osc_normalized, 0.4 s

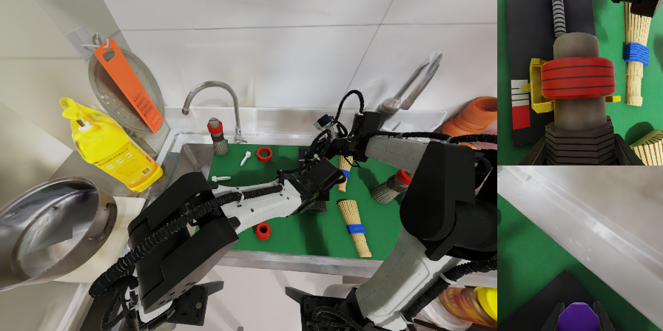R 516 -218 61, 58 49 -64, 65 -76 1, 24. L 339 -195 51, 49 -47 -74, -18 -88 44, 50. Camera 78 -2 556, 55 7 -83, 7 -100 -3

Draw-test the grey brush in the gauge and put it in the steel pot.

[-0.012, 0.004, 0.000, -0.002, 0.013, 0.013, 1.00, -0.138, 0.010, 0.033, -0.006, 0.085, -0.001, 0.87]
